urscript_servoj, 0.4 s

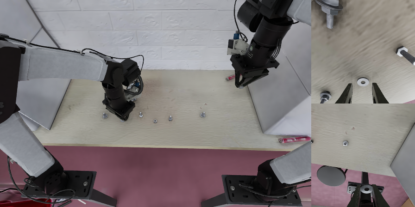R joints 13 92 90 -89 0 0, 262 -249 193, -2 -1 -100, 23 -97 0, 19. L joints -35 101 61 -51 0 0, 241 143 23, -1 1 -100, -57 -82 0, 31. Camera -83 -5 556, 59 3 -81, 3 -100 -2
servoj([0.2263, 1.5988, 1.5690, -1.5599, 0.0033, -0.0064]) # right
rq_move(204) # right
servoj([-0.6043, 1.7632, 1.0627, -0.8832, -0.0008, 0.0030]) # left
rq_move(168) # left

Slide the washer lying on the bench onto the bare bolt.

rq_move(216) # right
servoj([-0.6069, 1.7806, 1.0437, -0.8563, -0.0027, 0.0072]) # left
rq_move(166) # left
